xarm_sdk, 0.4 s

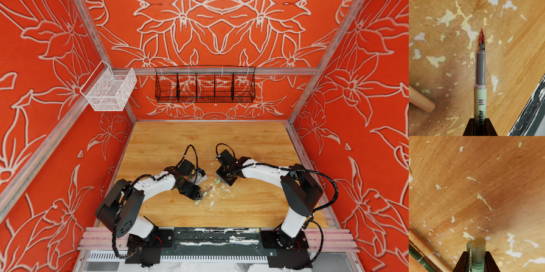R 278 -29 39, 21 29 -93, -59 -72 -36, 16. L 175 80 43, -13 -58 -80, -53 -65 55, 9. Camera -127 53 880, 64 1 -76, 1 -100 -1
right.set_servo_cartesian([278.5, -28.6, 39.4, -159.0, 1.2, -38.8])
right.set_gripper_position(145)
left.set_servo_cartesian([174.7, 80.2, 43.1, 145.7, -13.1, -30.6])
left.set_gripper_position(87)

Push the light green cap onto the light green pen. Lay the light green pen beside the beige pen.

right.set_servo_cartesian([284.4, -22.1, 54.4, -154.9, 0.2, -39.7])
right.set_gripper_position(0)
left.set_servo_cartesian([188.8, 68.8, 55.9, 143.6, -16.5, -26.9])
left.set_gripper_position(3)
